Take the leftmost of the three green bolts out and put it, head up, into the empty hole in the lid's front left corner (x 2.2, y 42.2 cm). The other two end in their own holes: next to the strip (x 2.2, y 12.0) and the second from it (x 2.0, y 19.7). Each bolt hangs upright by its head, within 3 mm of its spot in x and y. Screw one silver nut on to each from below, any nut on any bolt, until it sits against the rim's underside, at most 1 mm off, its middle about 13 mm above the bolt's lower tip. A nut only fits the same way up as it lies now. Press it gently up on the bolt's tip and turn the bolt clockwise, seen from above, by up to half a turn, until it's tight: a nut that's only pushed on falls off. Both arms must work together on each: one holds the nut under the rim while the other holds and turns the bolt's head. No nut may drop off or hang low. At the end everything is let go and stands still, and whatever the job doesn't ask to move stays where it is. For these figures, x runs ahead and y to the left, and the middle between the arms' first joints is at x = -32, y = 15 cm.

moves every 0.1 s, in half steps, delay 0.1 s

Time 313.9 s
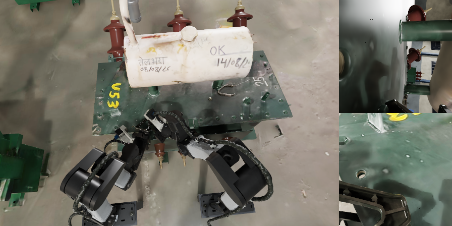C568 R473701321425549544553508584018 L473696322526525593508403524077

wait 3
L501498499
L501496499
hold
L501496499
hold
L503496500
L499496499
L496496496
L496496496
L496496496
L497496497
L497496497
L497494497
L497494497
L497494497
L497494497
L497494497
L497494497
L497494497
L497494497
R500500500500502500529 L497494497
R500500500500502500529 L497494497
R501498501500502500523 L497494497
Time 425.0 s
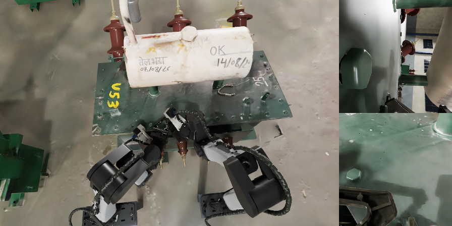C568 R493701323430550551562507578028 L491696323527519594505402518077

R498484507503480506509 L501488501507500496500
R495482510503472506505 L503488500507500496500
R492482510504466507500 L503488500506502497500
R490482509507458507509 L503486500506502497500
R490480507508452509509 L503486500506502497500
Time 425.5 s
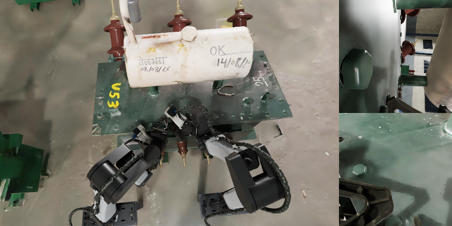C568 R493701323424551540551510585039 L491696323527519594504402518077

R488482505509446510505 L503486500506500497500
R489482502511444512500 L503486500506500497500
R487484498511442512500 L501486501506500497500
R489490494511442512500 L501484501506500497500
R489490491509440513500 L503484500506500497500
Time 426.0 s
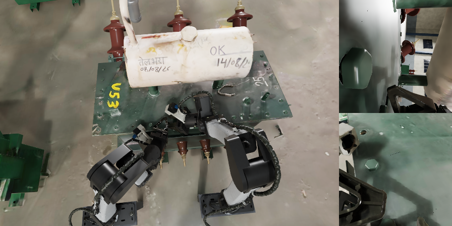C568 R492701324414549514523512597045 L491696323527519594504402518077

R491490490509440513500 L503484503506500497500
R496490490508458512494 L503484503506500497500
R501492486507474510494 L503482503506500497500
R502492487505488509500 L503482503506500497500
R500492500507494507500 L503482503506500497500
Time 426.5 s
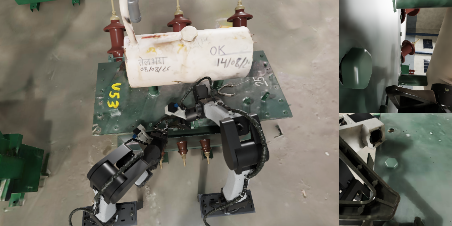C568 R491701322411545491495512599040 L491696323527519594504402518077

R498494510508498506460 L503482503506500497500
R497494514508498506460 L503480503506500497500
R495494510504500504483 L503480503506500497500
R495496507501500504484 L503480503506500497500
R495496507501500504484 L503480503506500497500
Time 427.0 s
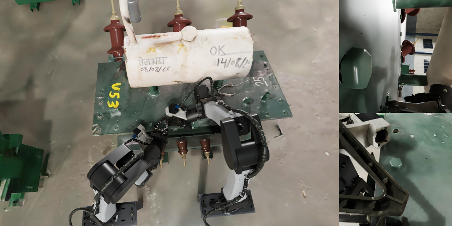C568 R492701322411545490493509599016 L491696323527518594505402518077

R495496507501500504484 L503480503506500497500
R495502507500514503490 L503480503506500497500
R495502510501530501490 L503480503504500496500
R497500511503542500490 L503482503506500495500
R497500514500550494490 L503482503506500495500
